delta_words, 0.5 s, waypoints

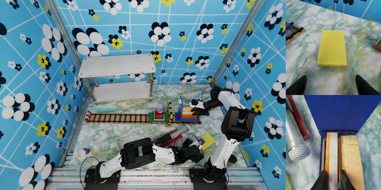R 341 775 477, -65 76 2, 2 0 100, 29. L 334 848 265, 73 51 45, 53 0 -85, 85. Camera 894, -1 77 64, 100 1 0

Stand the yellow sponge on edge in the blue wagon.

R right 2 up 6 near 3 ccw 1 open 1 L open 1
